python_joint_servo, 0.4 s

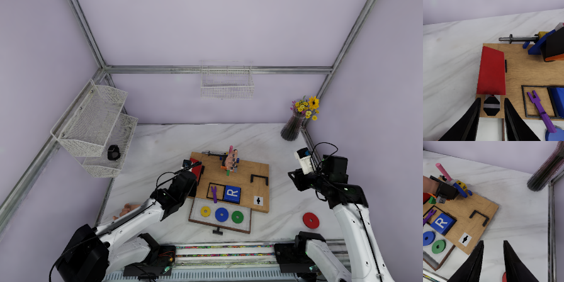R joints -8 48 51 -50 -19 -19, 253 -283 219, 68 22 -70, 31 -95 0, 30. L joints -39 64 33 -13 -22 -19, 278 155 121, 74 -14 -66, -18 -98 0, 39. Camera -119 71 883, 63 -2 -77, -2 -100 1
right.servo_j([-0.145, 0.841, 0.894, -0.866, -0.328, -0.325])
right.gripper.move(0.030)
left.servo_j([-0.676, 1.116, 0.575, -0.234, -0.376, -0.338])
left.gripper.move(0.039)

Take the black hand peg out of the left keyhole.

left.servo_j([-0.665, 1.118, 0.567, -0.228, -0.349, -0.315])
